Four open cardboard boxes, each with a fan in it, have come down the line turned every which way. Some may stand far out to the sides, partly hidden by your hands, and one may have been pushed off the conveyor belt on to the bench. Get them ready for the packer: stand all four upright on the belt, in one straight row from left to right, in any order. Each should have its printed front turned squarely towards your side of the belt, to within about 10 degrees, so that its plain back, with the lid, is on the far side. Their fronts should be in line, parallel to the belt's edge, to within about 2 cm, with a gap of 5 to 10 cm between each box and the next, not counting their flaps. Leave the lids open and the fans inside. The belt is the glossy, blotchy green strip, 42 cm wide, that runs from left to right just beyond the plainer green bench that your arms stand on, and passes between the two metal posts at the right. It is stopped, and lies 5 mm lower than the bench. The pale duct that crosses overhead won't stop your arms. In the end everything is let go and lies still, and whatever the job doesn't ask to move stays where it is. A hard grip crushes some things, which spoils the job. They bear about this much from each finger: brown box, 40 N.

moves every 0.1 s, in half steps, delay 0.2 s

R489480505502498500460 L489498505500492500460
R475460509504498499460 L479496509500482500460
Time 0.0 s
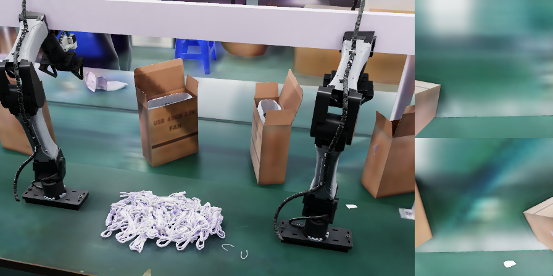C533 R604649518510591541597500476093 L387649566512590543597498477093

R459440519508494498460 L466494514500472500460
R447430522510494498472 L459490517500466500471
R450442515508496498481 L461486519502466500480
R442456515506498499494 L462484521502464502494
R436468514504498499500 L462486521502464502500
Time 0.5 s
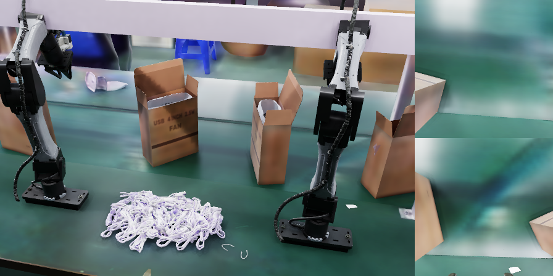C533 R596639522508588547599500483027 L382649568506590542599498490027

R428470518506498501500 L460486523502462502500
R429474520508500500500 L458490525502460500500
R429478520508502500500 L458490525502458500500
R429480520508502498500 L459492527504458501500
R427484522506504501500 L457492528504458501500
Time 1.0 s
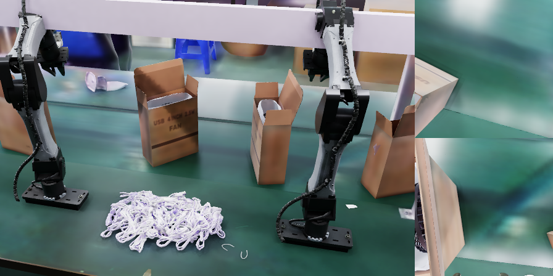C533 R581634526505586550600500490026 L377648572497591542600499509027

R427488524506504501500 L455492528506458501500
R429490524506504501500 L453490531506458501500
R430498526506504501500 L453492529508458500500
R430504528509504502500 L453492529508458500500
R431508531509502504500 L453494527508460500500
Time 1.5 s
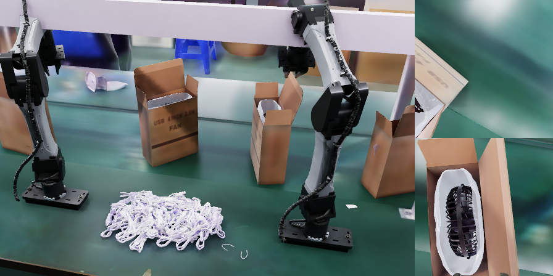C533 R563633530502586551600500496026 L370650577488591540595499531027

R439524540511500506500 L451494527510458500500
R445542547510498508500 L448496526510458500500
R450552550510496508500 L448496524510460498500
R461548545514494509500 L444498523512458497500
R470546541519492512500 L441500521512456497500
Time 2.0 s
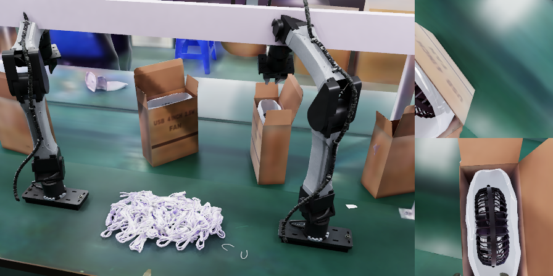C533 R550644534500587549600500500026 L361651581479591537584497554027

R479538533519492512500 L447500520510460498500
R480530529519492512500 L441506519510456498500
R478524531521492512500 L434508518509454496500
R483510526519494510500 L443502512510462498500
R488492521516496509500 L447500512508466498500
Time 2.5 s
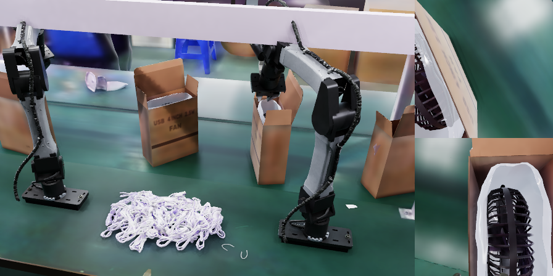C533 R547658537496587550600502503026 L352654584474590534570493571027

R490474519516496507500 L455498510508470498500
R495474513513498505500 L455500508508472498500
R496478509511498506500 L458502505506474499500
R497478507509498504500 L468498505504480501500
R499482504507498505500 L475498506504484501500
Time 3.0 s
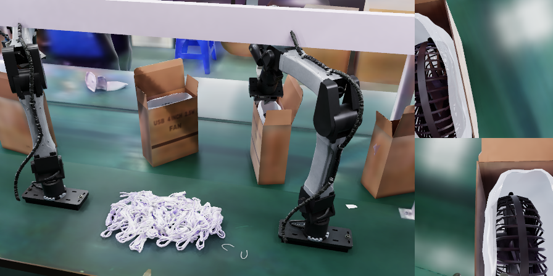C533 R545660539494585553600504505026 L343656585470590531555490583027

R500490502 L475498506504486501500
R500496502 L472498504504484501500
L470500504502484502500
L473500506502484502500
L477496505502488502500
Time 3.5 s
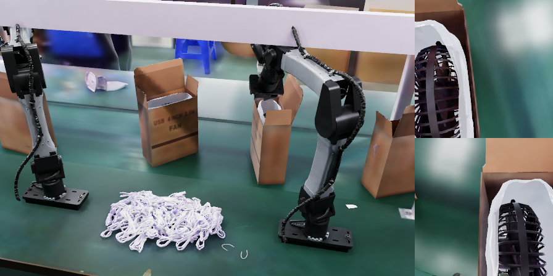C533 R545658540491582556600506506026 L340658585469591529548488587027

L482494504503490503500
L486490503503494503500
L488492503503494503500
L488492503503496503500
L488492503503496503500
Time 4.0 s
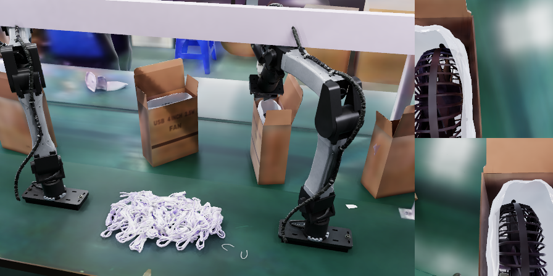C533 R545658540491582556600506506026 L338659585469591528544488589027

L490492502
L492494502
L496498501
hold
hold
hold
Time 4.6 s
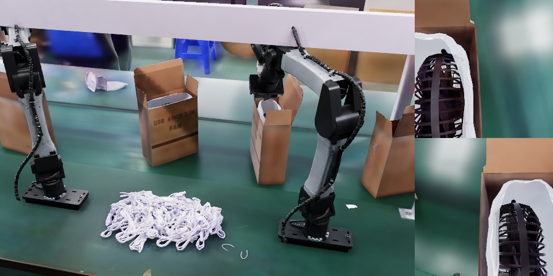C533 R545658540491582556600506506026 L336657586467590529543487589027

hold
R496522499493502497500 L500522502493496497500
R492542500489502494500 L499542506487492495500
R492566500481502490500 L501566504480494492500
R494586501477502489500 L504580501477496489500
R494590501475502487500 L507576492477498489500
R494580501479502488500 L508574490477500491500
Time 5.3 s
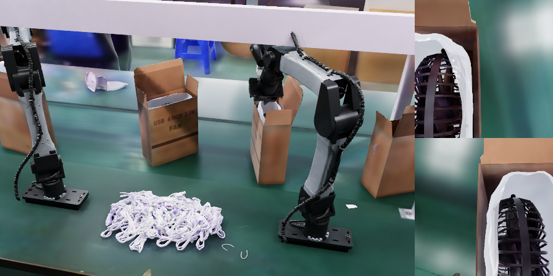C533 R545664540494586551600504506026 L335665588469592521539492592027

R493558504484502491500 L510562490480500492500
R494546501488502492500 L510552492484500493500
R494530501492502493490 L508534490489500494490
R494522501495500495490 L508522490491500496490
R494516501497500497494 L508516490493502497494
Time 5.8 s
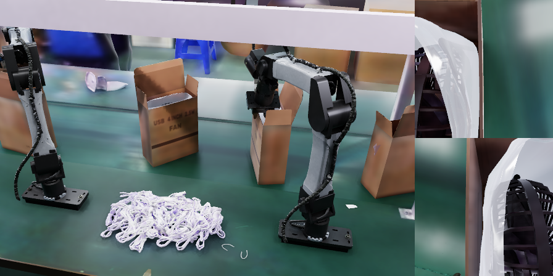C533 R545674539498591542600500505024 L335674587472595513538499592025

R494516501 L510514490493502497500
R494516501 L508514490493502497500
R494512501 L510514490493502497500
R497510503497502497489 L508512490493502497488
R498508502497502497489 L507508492495500497488
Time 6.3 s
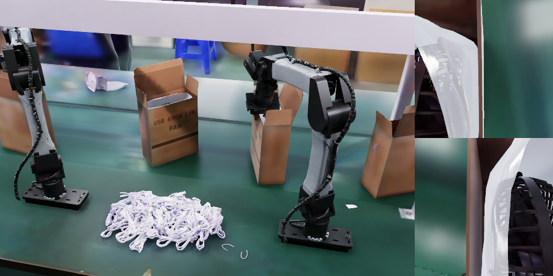C533 R544675539498591541600500505016 L335675587472595512538499592017

L505504495
L505502497
L505504497
L503502497
R502488502 L504490499
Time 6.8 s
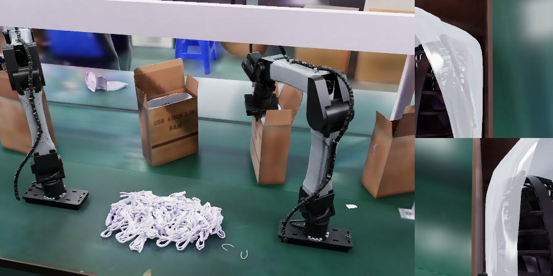C533 R544677539499592540600499505002 L335676586473596511538501592003

R502476502 L504480499
R502458500 L504460499
R503440497 L504440499
R505442497 L503442497
R504452499507498503500 L501452496505502503500
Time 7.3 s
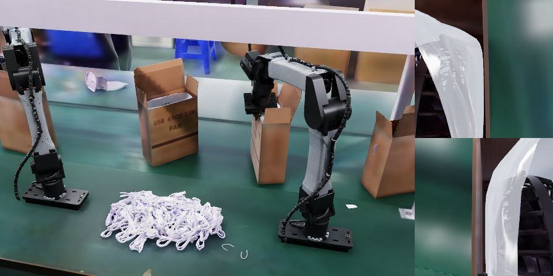C533 R544675540501593537600498504002 L336675587475596508538502592003

R504468499507498503500 L501470496
R504476499507498503500 L499474496
R502474502509500502500 L498474500505502505500
R501472504509500502500 L497474503507502505500
R501474504509500502500 L497474505507500505500
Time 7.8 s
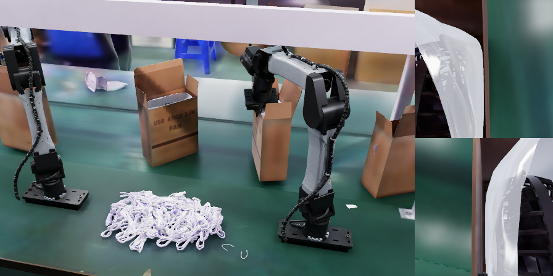C533 R544672539501593536600497504002 L336672586475597507538503592003

R501474504509500502500 L497478505507500505500
R501478504509500502500 L497482503505500505500
R500482502507500503500 L498490498
R500486502506500501500 L498490498
R501490504 L497490497
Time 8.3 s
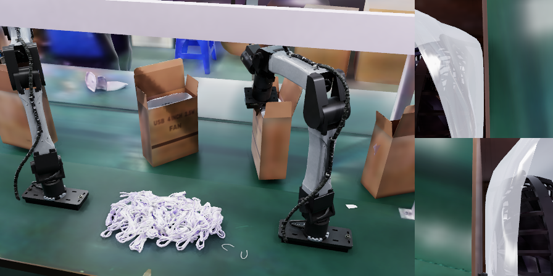C533 R544670539500593538600498504002 L336670587475596509538501592003

R501496504 L497490497
R501500504 L497492497
L497492497
L499494496
hold
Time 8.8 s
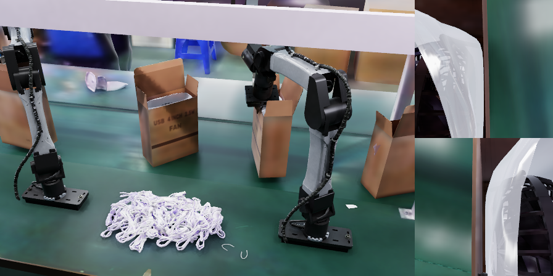C533 R544669539500592539600498504002 L336669586474596510538501592003

hold
L500504500
L500504500
L500504500
L500504500
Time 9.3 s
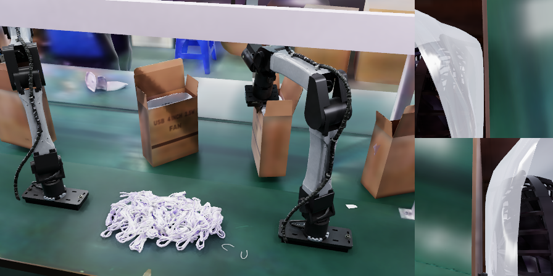C533 R544669540500592540600498504002 L336668586473596510538501592003

L500504500
L500504500
L500504500
R498504498498494500500 L508506498500506498500
R496504499498488500500 L515508495500512498500
R491506498498480500500 L526508490500522498500
R487508497498472502500 L535502490502528500500
R482508494497464505500 L544494494506538499500
R480508494497458505500 L549494498508544498500
R478504495497452505500 L553496501507550496500
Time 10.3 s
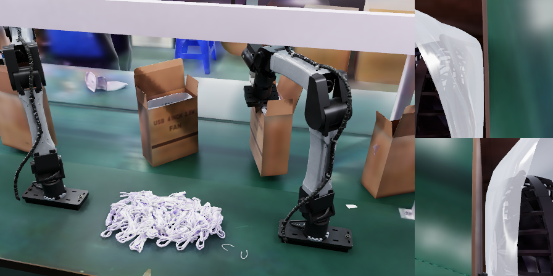C533 R543669540497591540599497515002 L340670582474596509548504588003

R476504495497446505500 L554498503505554497500
R476504493497442505500 L553500507505558497500
R476504493497440505500 L551500509505558497500
R476504495497440507500 L549500510507560496500
R474502495497440507500 L548500512507560496500
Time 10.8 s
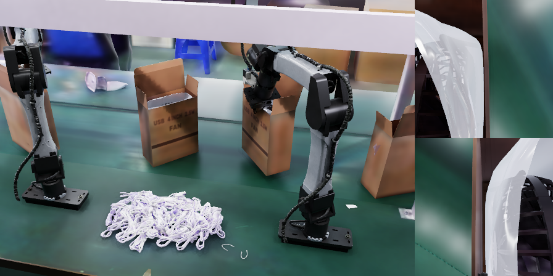C533 R542669539486592537590496543002 L350670579479596516572504570003

R474504495495438507500 L546500512507560496500
R475502497495438507500 L546498514507560494500
R473504498493438508500 L544498515507560494500
R474506495492438508500 L544498515507562494500
R474508491492438508500 L546498512507562494500
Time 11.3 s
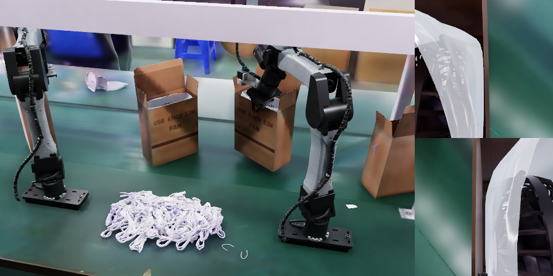C533 R541669539477592532574495567002 L357670578486597521589503545003

R475508489490438508500 L546498512509562494500
R475508489490438510500 L546498512509562494500
R475506489488438511500 L546498512509562494500
R475516487488440511500 L544498515509562494500
R476524483488444511500 L546498512509562494500
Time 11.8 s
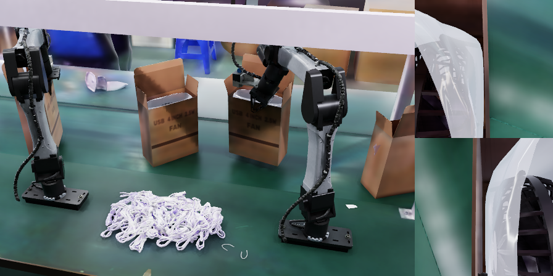C533 R540669541469593521544494590002 L364670577496597524600502510003

R477530478487460513500 L545498511507562492500
R477530480487474513500 L547498508507562492500
R478522482487486515500 L546496506506562490500
R480520484485490516500 L548496506506562490500
R480516484485494516500 L548496506506562490500
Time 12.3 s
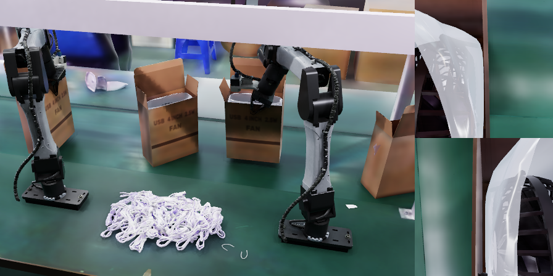C533 R540672541466593514523494597002 L370670576504597523597501476003

R479514486487496515500 L551494507508562490500
R479514486485496516500 L551494509508562488500
R479514486485496516500 L551494509508562488500
R481510488487496515500 L554492511506562489500
R485510489488498511500 L554494513506562489500
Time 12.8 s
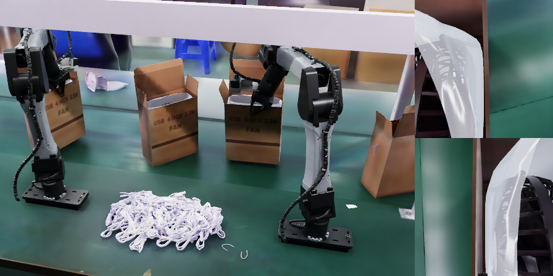C533 R539673540465593512522495597002 L376670574512597519583500445003

R487504488492498508500 L556496512505562487500
R492502492493500506500 L556500512503562485500
R496500493 L559500509503562485500
R499500496 L561498509503560485500
L565498506502560483500
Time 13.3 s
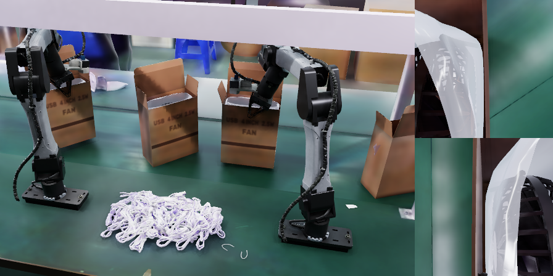C533 R537674539460591508521500598002 L382669572517598513562500422003

L566498504502560483500
L568498503500560484500
L572500501500558484500
L576498500500558482500
L577498495498558482500
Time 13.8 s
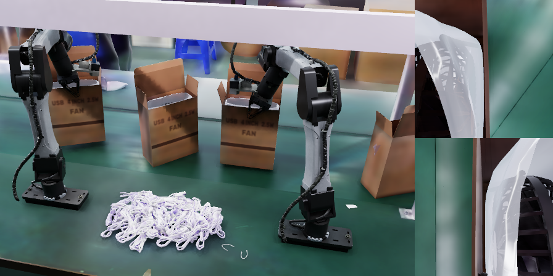C533 R537674538460591507521502598002 L390669571521598506531500405003

L580500493498556482500
L578500493498552482500
L566500494498540482500
L556504496496532480500
L551510499494524483500
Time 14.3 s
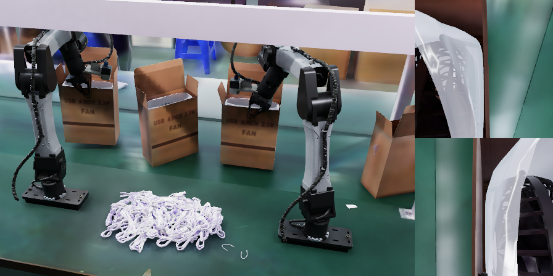C533 R537674538460591507521502598002 L401669569521598498495499400003

L549512501494522483500
L549514501494520483500
L545512500494516483500
L539510502494512483500
L534516505492508483500
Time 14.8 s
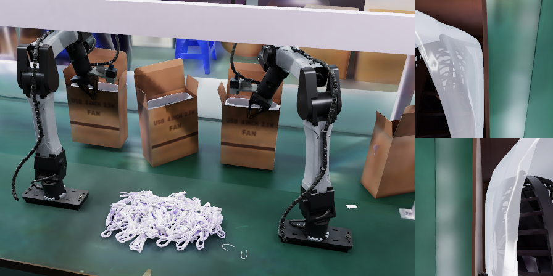C533 R537674538460591507521502598002 L405670568521598495483499401003

L530522506492506483500
L530524506492504483500
L529522504492504483500
L528518504494502483500
L528514506494502483500
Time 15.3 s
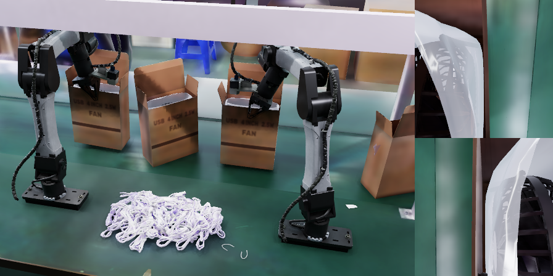C533 R537674538460591507521502598002 L406671567521598494480498402003

L528512504494502483500
L528510504494502483500
L528510504494502483500
L527508502494502483500
L523508501495502485500
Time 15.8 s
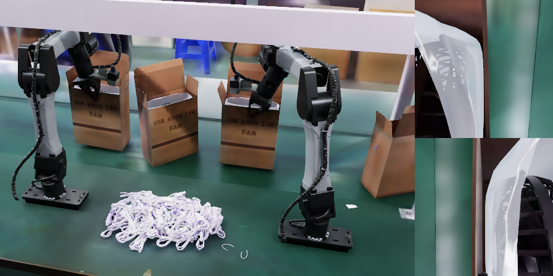C533 R537674539460591507521502598002 L406672568522597494479498402003

L516502500495502489500
L510498500498500492500
L506496499
L502496500
hold
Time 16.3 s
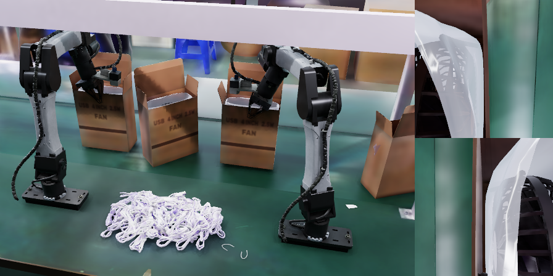C533 R537674539460591507521502598002 L410674568528596491478497402003

L498496500
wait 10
R500506502 L503498497
R501510504 L509498496
R501514504 L512502497
R501518504 L514506497
R499520504 L512510497
R500524502 L508514498
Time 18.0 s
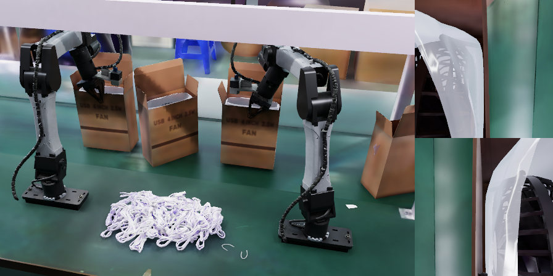C533 R537674539460591508522501598002 L411674568528595491478497403003

R500520500498498500524 L503514497
R500518498498500500524 L501512496
R501498494498498498514 L501506496500500500524
R502478491 L501506496500500500524
R502452489494502499500 L501490496500500502514
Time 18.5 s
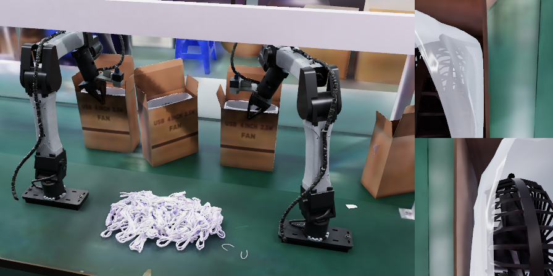C533 R537674541459591510522499598025 L412675568529595491478498402012

R503440485491506498500 L501474496
R512454479485522497500 L501446496506498499500
R521472473481538498500 L498428492514498497500
R532488470477548497500 L504424483514488491500
R543484472481552498500 L513418475515480484500
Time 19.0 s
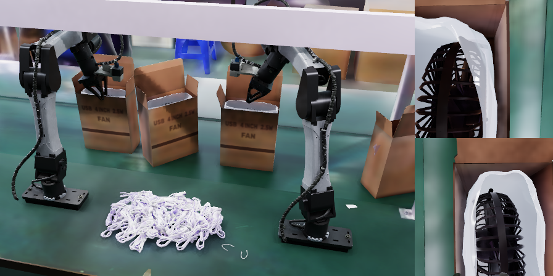C533 R537659543458589518528494596026 L413667570530595498478505403025

R542480475487544497500 L515434476511480483500
R542478476491542498500 L529440471504478483500
R542482478491540498500 L540448469498476482500
R545486480491540498500 L547446469496474480500
R549486481491542498500 L552444466494472481500
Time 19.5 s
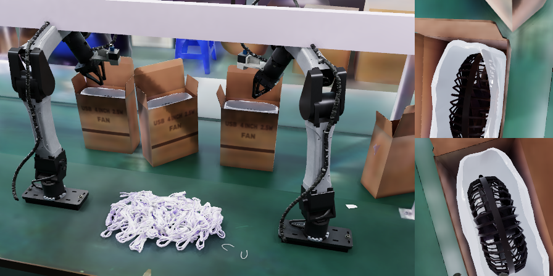C533 R542654541462589524552499585026 L417652566539591514489519403025

R551488481491542498500 L556446465489468480500
R551490481491540498500 L560450464487468480500
R555490480493542497500 L565460467482466482500
R555492480493542495500 L569466469478464484500
R555494480493540495500 L570472472477464487500
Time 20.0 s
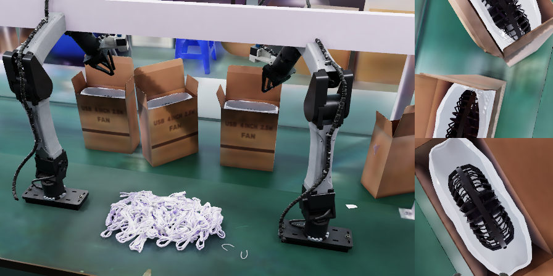C533 R551649541468589532571500571026 L429640558549585518504519402025

R557498481491540498500 L572486482476462493500
R562502482491542498500 L575504496473458498500
R560502483493542497500 L577516504472458502500
R559502481493540497500 L579530513477456505500
R559506479493540497500 L580538519483454506500
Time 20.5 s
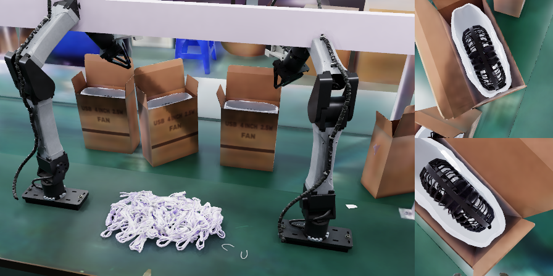C533 R560646540476589539585500553026 L443632550555582516518508402025

R561512480491540498500 L581542525487454507500
R563516480491540498500 L582548537497456503500
R564518482491542498500 L582556548502456500500
R562518482491540498500 L579560550507460496500
R564518484493542497500 L577568551509464494500
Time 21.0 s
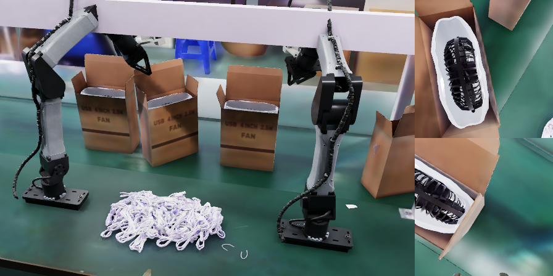C533 R572644539486589544596500529026 L460639548549585517537497407025

R568518485493544497500 L575572553511468494500
R563518486493540497500 L566566549513474493500
R571518487495544497500 L555560545514482491500
R581522486498548498500 L548560541514488491500
R593524484498554498500 L534542534513490493500
